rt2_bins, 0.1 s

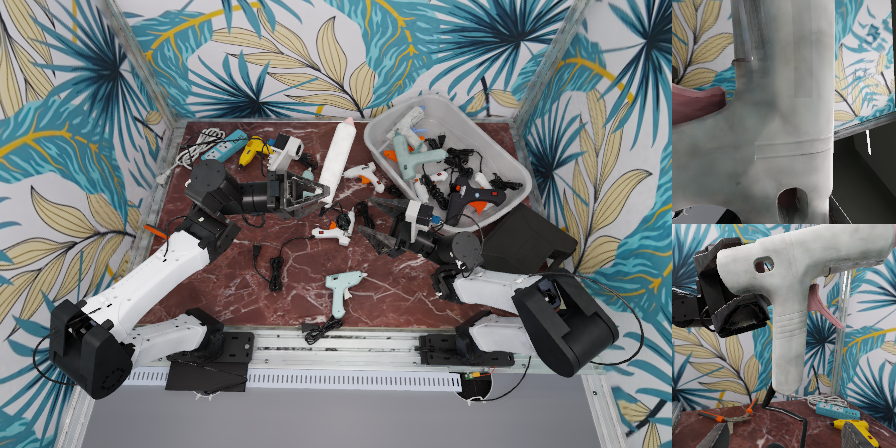R 208 -59 290, 31 89 34, 94 -35 7, 65. L 189 24 393, -1 -99 11, -31 11 94, 41. Camera -167 -9 928, 49 2 -87, 2 -100 -2

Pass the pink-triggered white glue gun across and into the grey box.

0 129 130 129 127 128 128 76 128 128 126 129 129 127 255
